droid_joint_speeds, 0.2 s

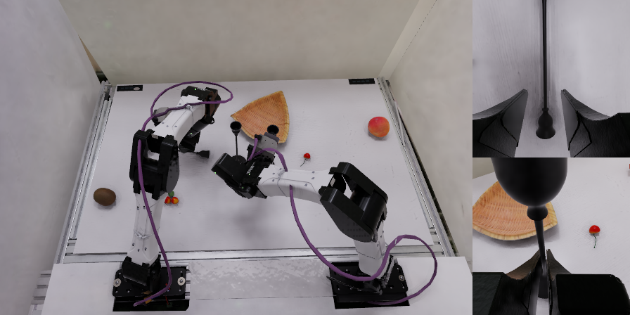R joints 56 117 79 -26 80 67, 364 -46 127, 86 -48 -16, -49 -87 -5, 6. L joints -20 135 116 -82 -38 -106, 428 238 71, 8 63 -77, 99 -12 0, 44. Camera -97 42 888, 50 2 -87, -1 -100 -2

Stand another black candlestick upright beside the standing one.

[0.00, 0.14, 0.02, -0.06, 0.00, 0.03, 1.00, 0.13, -0.05, -0.38, 0.44, -0.05, 0.20, 0.48]
